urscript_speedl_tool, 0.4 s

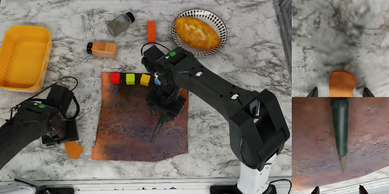R 59 784 237, -13 95 -29, 88 -3 -48, 43. L -243 850 185, 0 100 1, 98 -1 21, 51. Camera 863, 1 93 36, 100 -2 0

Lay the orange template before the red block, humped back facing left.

speedl(in_tool([0.000, 0.000, 0.000, 0.01, 0.00, 0.01]), a=5) # right
rq_move(133) # right
speedl(in_tool([0.000, 0.000, 0.000, 0.00, 0.00, 0.00]), a=5) # left
rq_move(117) # left
